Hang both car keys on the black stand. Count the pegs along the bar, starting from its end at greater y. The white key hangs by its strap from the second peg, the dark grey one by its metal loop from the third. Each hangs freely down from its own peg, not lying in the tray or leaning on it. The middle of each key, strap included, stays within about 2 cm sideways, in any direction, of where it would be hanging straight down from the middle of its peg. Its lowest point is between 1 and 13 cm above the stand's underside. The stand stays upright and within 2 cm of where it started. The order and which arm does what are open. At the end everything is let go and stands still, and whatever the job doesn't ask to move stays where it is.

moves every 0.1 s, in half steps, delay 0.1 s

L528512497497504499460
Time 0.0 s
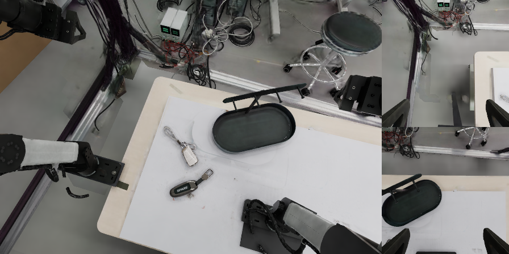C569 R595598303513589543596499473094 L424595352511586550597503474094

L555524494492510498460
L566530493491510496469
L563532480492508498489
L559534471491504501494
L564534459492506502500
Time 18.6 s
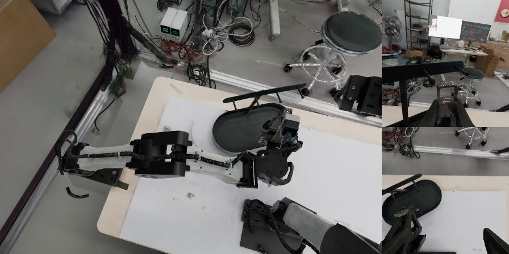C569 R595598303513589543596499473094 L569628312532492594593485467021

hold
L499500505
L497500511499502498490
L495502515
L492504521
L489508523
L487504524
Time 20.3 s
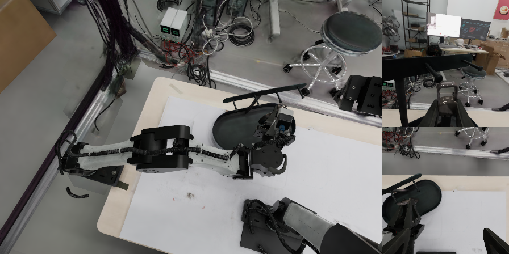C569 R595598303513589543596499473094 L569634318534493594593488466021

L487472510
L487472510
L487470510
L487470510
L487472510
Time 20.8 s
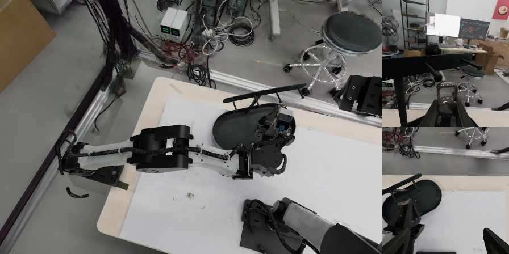C569 R595598303513589543596499473094 L569634318535493594593488465021

L488472512500494496490
L492480510
L494492509
L494496506
hold
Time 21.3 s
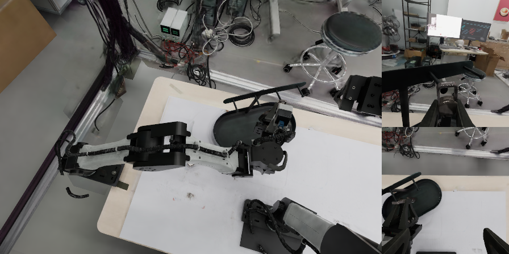C569 R595598303513589543596499473094 L568631320533493594593486466021

L501496490
L503496486
L504496488
L504496491
L504496491
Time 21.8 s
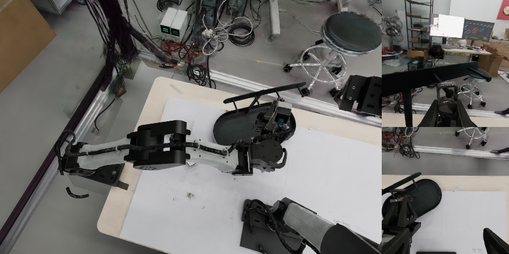C569 R595598303513589543596499473094 L567631322531493595594487468021

L504496491
L505500492
L503502493
L502506496
L501508497
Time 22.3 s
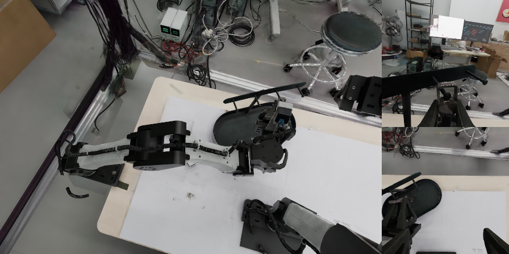C569 R595598303513589543596499473094 L567629321531492595594485468021

L502508499
L500508500
L500508500
L500508500
L500508500
L502508499
L502508503499502503490
L503506505
L502506511
L501506513500504500490
L500506519
L499506522
L497508523
L497506525
L496502528
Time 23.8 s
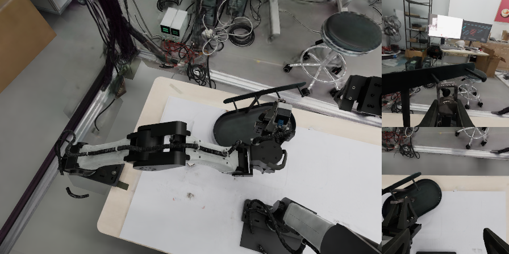C569 R595598303513589543596499473094 L567631321533492594593485467021

L494500529
L494500525500500500490
L495502522
L495498519
L495498519
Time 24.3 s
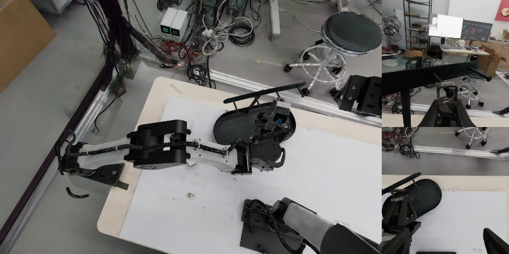C569 R595598303513589543596499473094 L567632322533493594593486466021

L495498519
L495498519
L495498519
L494498518
L497494514
L497494507
L500494500
L501494497
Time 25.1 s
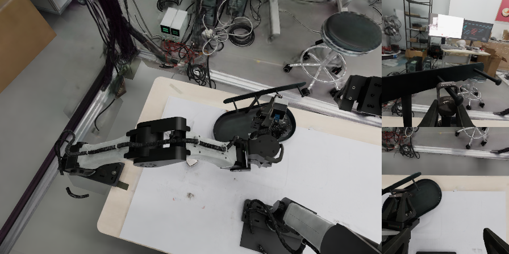C569 R595598303513589543596499473094 L566632325532493594593486467021

L502494496
L502496496
L502496496
L502498496
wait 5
L502498499499500503524
L502498499499500503524
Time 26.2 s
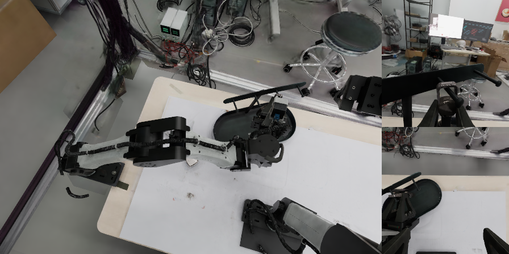C569 R595598303513589543596499473094 L566632325532493594593485467022

L500498500500500500520
hold
L500506500
L500506500
L505504478
L509502457
L500500432498498504500
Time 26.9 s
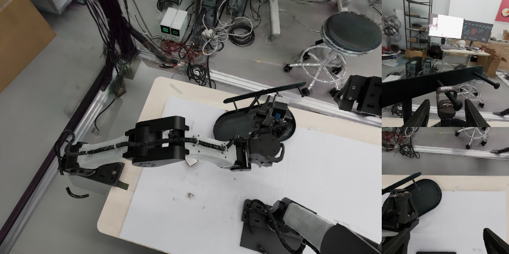C569 R595598303513589543596499473094 L567630324533492594593485466043

L490504410495496508500
L480512414494494513500
L455506427492492514500
L431502444492490514500
L415502453492488514500
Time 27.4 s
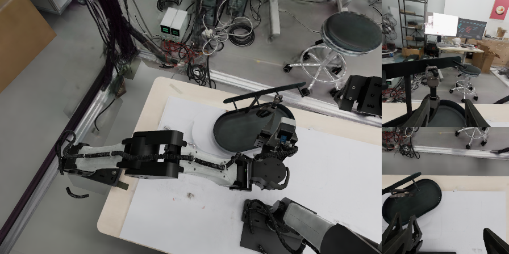C569 R595598303513589543596499473094 L566628308537496593592487463043

L436506469494488509500
L433506475496490509500
L424508479496490512500
L406506480498490515500
L430500484498492508500
